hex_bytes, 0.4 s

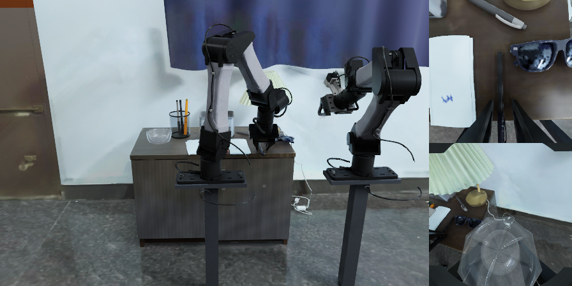R 410 378 1329, -25 59 77, 96 1 30, 60. L 171 504 1299, 1 89 45, 100 0 -1, 32. Camera 691, 0 35 94, 100 1 0

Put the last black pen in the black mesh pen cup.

80080080080080080077D8AA8317B47EC8627D2A48
